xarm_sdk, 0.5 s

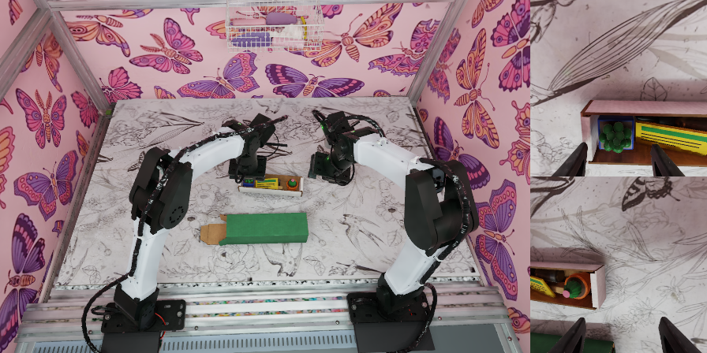R 348 -170 87, 23 20 -95, -14 -96 -24, 60. L 379 38 53, 18 -2 -98, -13 -99 0, 54. Camera -156 9 877, 54 -2 -84, -4 -100 0
right.set_servo_cartesian([348.0, -170.0, 86.7, -166.0, -11.3, -11.2])
right.set_gripper_position(563)
left.set_servo_cartesian([378.7, 38.4, 52.5, -179.9, -10.5, -7.4])
left.set_gripper_position(504)

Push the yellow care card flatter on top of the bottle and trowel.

right.set_servo_cartesian([348.0, -170.0, 86.7, -166.0, -11.4, -11.2])
right.set_gripper_position(555)
left.set_servo_cartesian([378.2, 55.1, 54.5, -180.4, -4.1, -7.5])
left.set_gripper_position(730)
